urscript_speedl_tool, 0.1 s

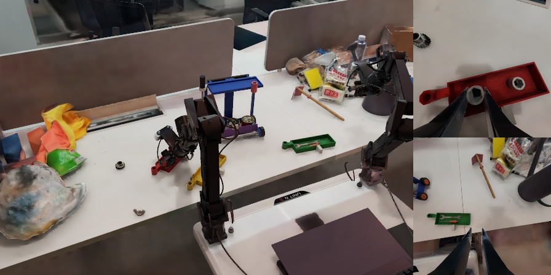R 564 704 1204, -17 82 54, 96 0 29, 17. L -142 904 1079, -47 77 44, 66 -2 75, 27. Camera 930, 0 60 80, 100 0 0

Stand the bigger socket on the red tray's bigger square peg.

speedl(in_tool([0.000, 0.000, 0.000, 0.00, 0.00, 0.00]), a=5) # right
rq_move(208) # right
speedl(in_tool([0.006, -0.003, -0.001, 0.04, 0.04, 0.01]), a=5) # left
rq_move(222) # left
